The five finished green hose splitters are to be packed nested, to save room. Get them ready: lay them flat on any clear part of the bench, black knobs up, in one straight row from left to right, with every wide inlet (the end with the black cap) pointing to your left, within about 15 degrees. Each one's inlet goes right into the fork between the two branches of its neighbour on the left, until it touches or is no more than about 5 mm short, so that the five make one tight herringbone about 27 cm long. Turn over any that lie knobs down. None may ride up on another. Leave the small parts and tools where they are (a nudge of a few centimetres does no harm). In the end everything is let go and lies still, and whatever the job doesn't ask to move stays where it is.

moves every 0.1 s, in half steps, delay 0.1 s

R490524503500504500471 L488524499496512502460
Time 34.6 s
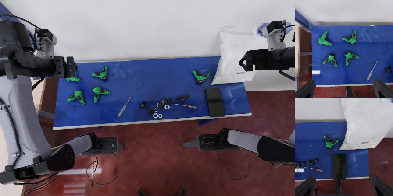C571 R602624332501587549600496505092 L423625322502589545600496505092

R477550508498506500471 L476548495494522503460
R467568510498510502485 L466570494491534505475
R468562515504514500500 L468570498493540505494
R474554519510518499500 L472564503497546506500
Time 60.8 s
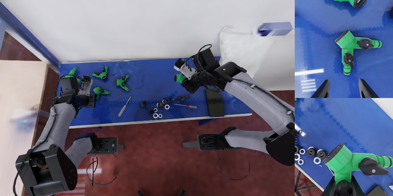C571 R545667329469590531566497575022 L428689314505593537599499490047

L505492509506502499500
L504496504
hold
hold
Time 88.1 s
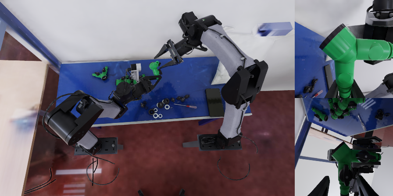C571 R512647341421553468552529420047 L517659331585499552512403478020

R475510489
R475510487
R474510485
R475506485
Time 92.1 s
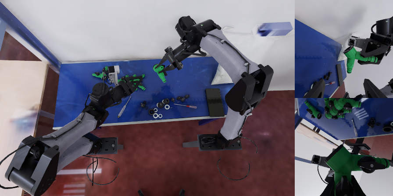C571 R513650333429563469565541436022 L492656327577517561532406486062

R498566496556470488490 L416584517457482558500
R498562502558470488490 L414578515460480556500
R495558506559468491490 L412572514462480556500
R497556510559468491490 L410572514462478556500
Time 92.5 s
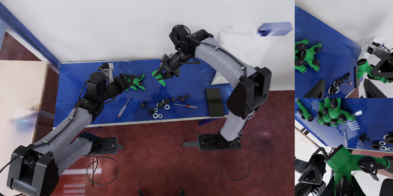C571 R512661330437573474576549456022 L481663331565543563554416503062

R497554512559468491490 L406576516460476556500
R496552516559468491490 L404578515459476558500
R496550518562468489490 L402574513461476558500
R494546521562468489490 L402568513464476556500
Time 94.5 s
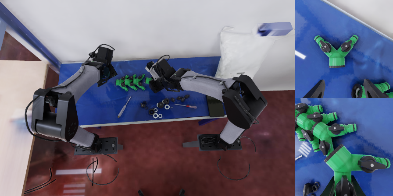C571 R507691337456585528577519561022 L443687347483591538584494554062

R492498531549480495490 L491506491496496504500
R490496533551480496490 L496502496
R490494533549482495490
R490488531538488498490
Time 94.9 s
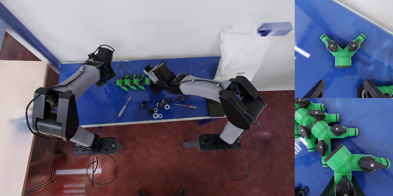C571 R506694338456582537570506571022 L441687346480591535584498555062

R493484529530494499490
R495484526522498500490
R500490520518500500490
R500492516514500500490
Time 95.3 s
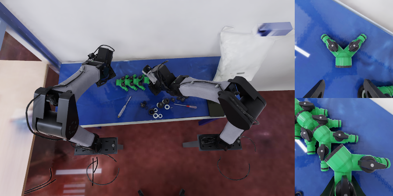C571 R505693340454578542567500574022 L441687346479591535583497556062

R502492514514502500490
R501494512512502499490
R499494508508502501490
R497492506
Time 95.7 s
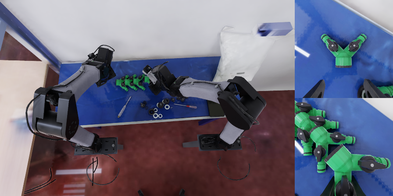C571 R506693341455577545567496574022 L441687346479591535583497556062

R498494504
hold
hold
hold
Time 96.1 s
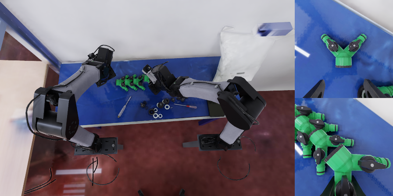C571 R505692342454576547567495574022 L441687346479591535583497556062

hold
R498514498498500498490 L493522507
R496526498 L488538515
R496534498 L486548519
R496542498 L491544523
R498550498495500493490 L498534522506506499500
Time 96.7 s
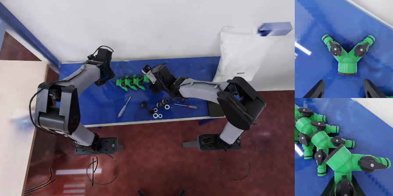C571 R504692342453574548567495574022 L439693346478592532582500558062

R498554498495502491490 L500530520504506498500
R500552498495502491490 L500526516504506498500
R500542500495502493490 L501520512504506498500
R494536501496502496490 L503516510504506498500
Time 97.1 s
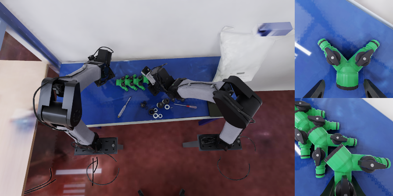C571 R504695342455575547567494574022 L437697348478592532581500558062

R488534501 L503518510504506498500
R484534500494502497490 L501524508502506498500
R482532502 L501524508502506498500
R483524506 L501518506502506498500
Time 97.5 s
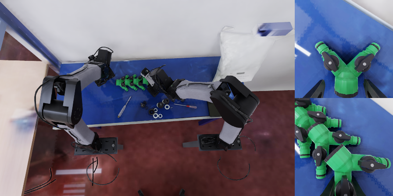C571 R503698341455576547566493575022 L437698350477592532581499558062

R485518508 L506514505504506498500
R487514509 L506510503504506496500
R487514509 L506510501502506496500
R487514509 L506510501502506498500
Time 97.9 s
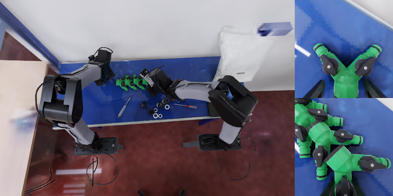C571 R503699341455577546566493575022 L437699350478592533582499558062

R489514509 L506508501502506498500
R493514507 L504506500
R498510504 L504504500
R498504502
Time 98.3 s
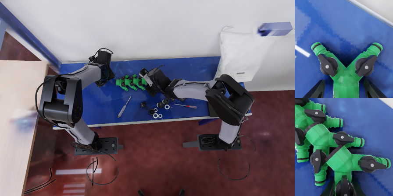C571 R502700342456577546567494574022 L437700350479592534583498556062

hold
hold
hold
hold
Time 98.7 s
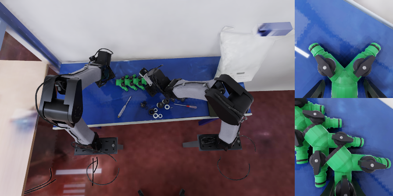C571 R501700342456577546568494573022 L437700350479592535583498556062

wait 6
R502502498500498498514 L500498500500500500460
R502502498500498498514 L500498500500500500460
R502502498500498498512 L500498500500500500460
R502504498 L500498500500500500468
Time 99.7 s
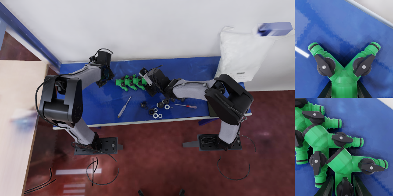C571 R501700342456577546568494573034 L437700350480592534583498556033

L500498500500500500468
L500498500500500500468
R500490500502498500500 L500474500
R498476502504500502500 L500448500
R498466502506500505500 L500428480500512500490
R498456502507500507500 L502408466502524500490
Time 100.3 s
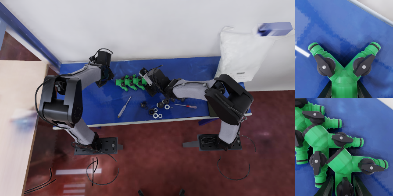C571 R501700342456577546568494574034 L437699349480592533583499555033

R498448502507500509500 L503406458504530500490
R498434502511500511500 L500422442500536500490
R498424502511500513500 L500438430492540501490
R500426500511500513500 L502450432490538501490
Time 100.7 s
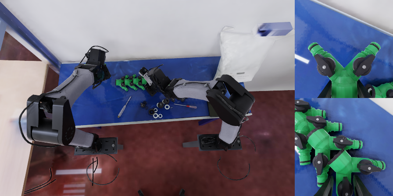C571 R501697342454575548568494573034 L438684344485590540590496543033

R511412489512500515500 L504444430492544501490
R522396480514500518500 L506440424494550501490
R547394475513500513500 L507442422494556501490
R561400479509500511500 L508446428494558501490
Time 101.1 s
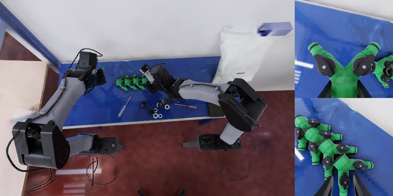C571 R501686342450569552568495573034 L437674335493590542597497524033

R581430477504500504540 L510456433492560501490
R595460474498498498540 L510464433492562501490
R606478474494498495537 L513474439494564499490
R604480471494498495519 L514482447496564498490
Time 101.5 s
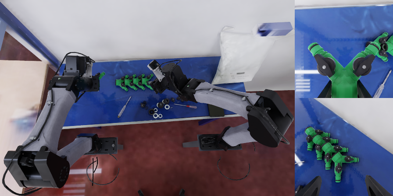C571 R511673340447564556569494572078 L436668326502591541600499499033

R600480467494496497510 L519508476496566498490
R597480464494494499500 L520530498496566498490
R597484464494494499500 L522542517498566496490
R595488462494494499500 L521546528500566496490
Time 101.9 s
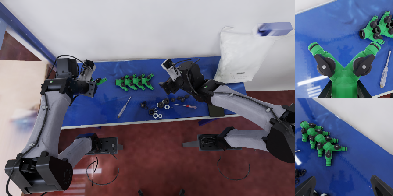C571 R526668338448564557570493571091 L436669322512593536596499471033

R593492458494492497500 L519538542507566495490
R591494456492492497500 L521530551511566493490
R563500461492490499500 L518526552513564493490
R534510464492490499500 L518518556515564494490
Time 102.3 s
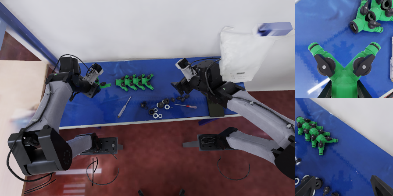C571 R540663337449563558571492570091 L437679324522594525583495445033

R512518465490490499500 L517508562519564492490
R509518471492492499500 L515504564519564492490
R509512475494494501500 L516506558517562492490
R508510479494496501500 L514508552513562491490
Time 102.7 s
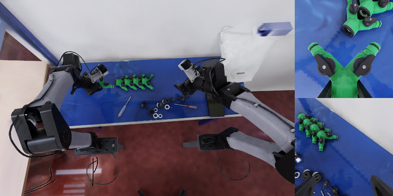C571 R542664335448565556569493572091 L438685330530594518564494423033

R508506483 L515510544511562491490
R505500491 L516510538509560491490
R503500494 L516504522505544491490
L517502512501540490490
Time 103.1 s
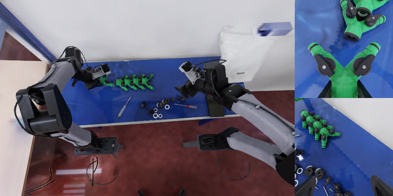C571 R542665332447566554568494573091 L438688338533593514540499408033

L517500506497538488490
L519502506495538487490
L518502498493528487490
L519502494493528489490
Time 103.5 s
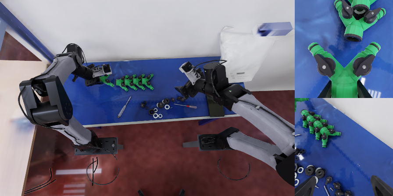C571 R543665332447566553568495574091 L438690342535593509523501403033

L519500494493530489490
L520502500493532489490
L520502498491528489490
L521500490491520489490
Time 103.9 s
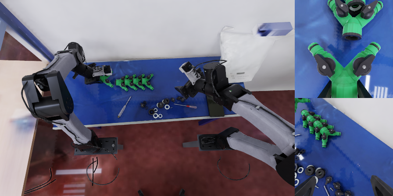C571 R543665332447566553568495574091 L437692343535593505510502401033

L520496484491512489490
L520494482489508489490
L520492484489504489490
L520492486489502489490
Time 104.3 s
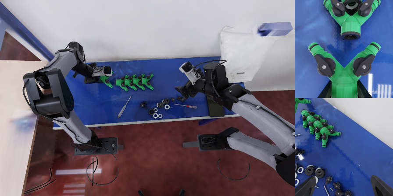C571 R543665332447566553568495574091 L438692344536593503504502400033

L517494488491502489490
L513496487493502491490
L509500491494502495490
L504498496
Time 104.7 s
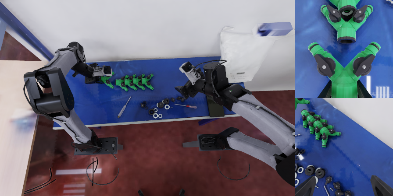C571 R543665332447566553568495574091 L439692342540592499503498400033

L502500500
hold
hold
hold
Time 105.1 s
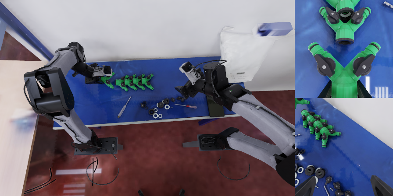C571 R543665332447566553568495574091 L440691342540591498503497400033

L508518499500500498490
L514532500
L518542500502498496490
L516546500
L511540505504496496490
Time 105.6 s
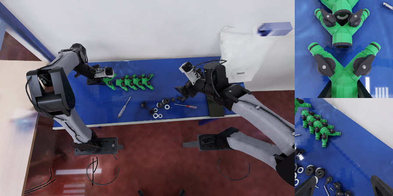C571 R543665332447566553568495574091 L442695341542591496501495400033

L507532511506496497490
L505526511506496499490
L509522507504496498490
L513518506
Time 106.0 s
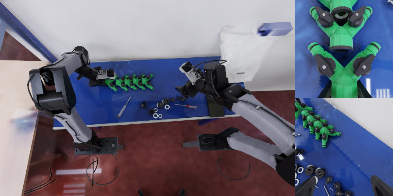C571 R543665332447566553568495574091 L443698341543590497501496400033

L517518506
L518518504
L510516503502494500490
L504516502502494500490
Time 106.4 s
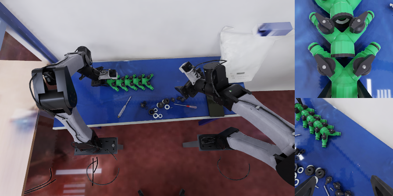C571 R543665332447566553568495574091 L446699341543590497500497400033

L500514502502494500490
L500512502
L500512502
L500512502
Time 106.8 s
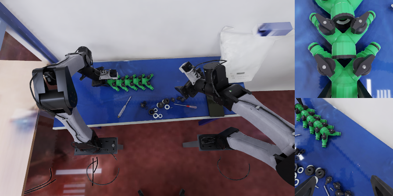C571 R543665332447566553568495574091 L446699341543590497501497400033

L500508504
L499504506
L500502504
hold
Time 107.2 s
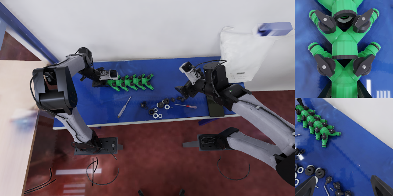C571 R543665332447566553568495574091 L446700342543590499503497400033

hold
hold
L500500500500500500522
L500500500500500500522
L500500500500500500519
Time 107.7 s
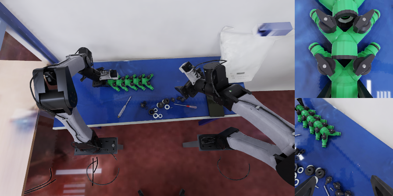C571 R543665332447566553568495574091 L446701342543590499503498400044

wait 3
L500486500504500502500
L500474504508500503500
L498460504514500504500
L497442508518500504500
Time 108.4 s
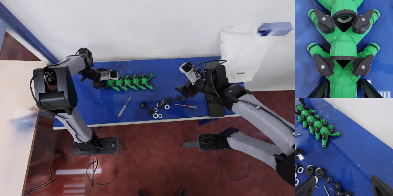C571 R543665332447566553568495574091 L447701341543590499503497400054

L497428510524500505500
L497422512526500505500
L490410503530498505500
L484396500536496506500
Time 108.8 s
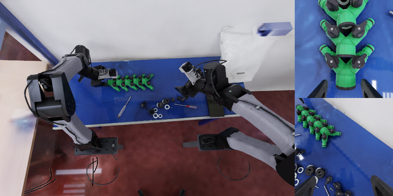C571 R543665332447566553568495574091 L446692342542590508503507400054

L472382497528496505500
L462376498520498504500
L449390490508498503538
L441400483502500502538
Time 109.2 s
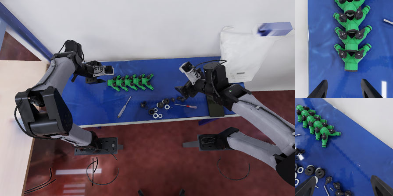C571 R543665332447566553568495574091 L444677343541589520505520402063

L460428475500502500519
L481448476
L496466477
L498468486
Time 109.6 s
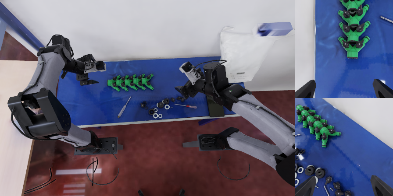C571 R543665332447566553568495574091 L438670342541589519506518402091

L495468493506504503500
L494468495508502503500
L494470497508502503500
L494478499
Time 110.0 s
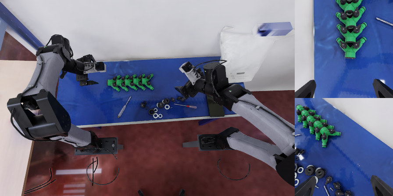C571 R543665332447566553568495574091 L438668340541589519504519402091

L494490501
hold
L498504500
L500504500
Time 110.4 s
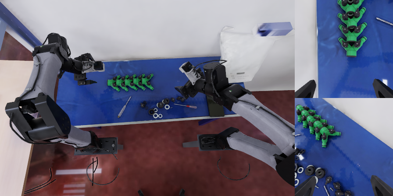C571 R543665332447566553568495574091 L438666340540589521504521402091

L500504502
L500504502
L500504502
L500504502
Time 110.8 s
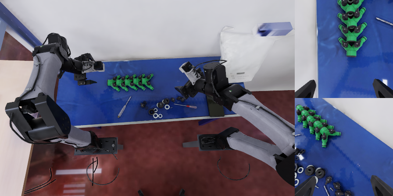C571 R543665332447566553568495574091 L438666340540589521504521402091

L500504502
L500504502
hold
hold
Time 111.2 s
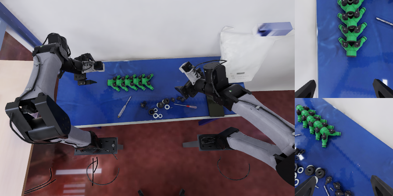C571 R543665332447566553568495574091 L438666340540589521504521402091

hold
hold
hold
hold
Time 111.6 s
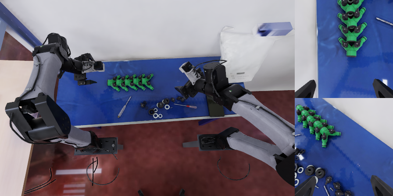C571 R543665332447566553568495574091 L438666340540589521504521402091

done
